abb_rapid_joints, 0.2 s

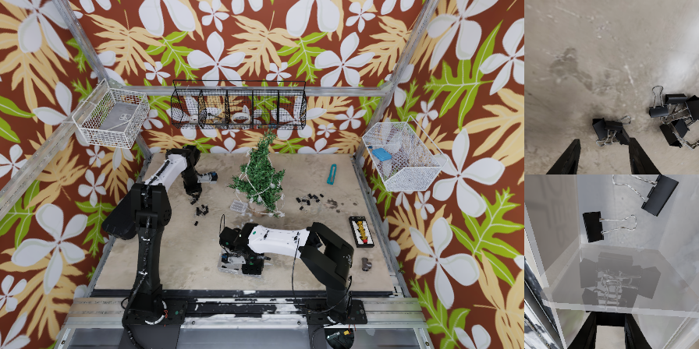R joints 63 107 70 -58 3 -22, 144 -32 34, -1 -9 -100, 100 -8 -1, 24. L joints -6 139 124 -74 0 63, 472 250 45, 1 0 -100, -95 -32 -1, 40. Camera -116 -51 891, 64 0 -77, 0 -100 0
T_ROB_R: MoveAbsJ [63.0,106.9,70.4,-58.2,2.5,-22.2], vmax, fine, tool0;
T_ROB_R: g_MoveTo 24.2;
T_ROB_L: MoveAbsJ [-6.0,138.8,124.2,-74.1,0.0,63.2], vmax, fine, tool0;
T_ROB_L: g_MoveTo 40.4;

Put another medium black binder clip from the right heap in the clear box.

T_ROB_R: g_MoveTo 13.2;
T_ROB_L: MoveAbsJ [-5.8,139.1,122.4,-73.3,0.1,64.3], vmax, fine, tool0;
T_ROB_L: g_MoveTo 41.2;
